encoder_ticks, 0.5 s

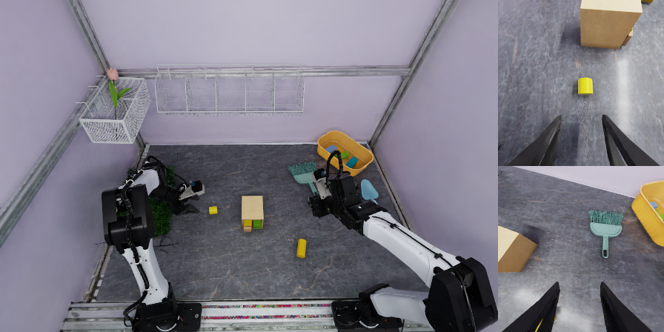R joints 20 73 47 -20 0 -1, 335 -182 139, 65 23 -72, 34 -94 0, 54. L joints 11 114 77 -55 42 95, 366 256 62, 10 -66 -74, -99 -13 -2, 54. Camera -126 59 878, 64 -1 -77, -1 -100 0
2281,2876,2578,1819,2049,2042,54,2170,3345,2927,1419,2525,3127,54

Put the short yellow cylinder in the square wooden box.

2281,2876,2578,1819,2049,2042,55,2169,3341,2926,1394,2551,3129,55
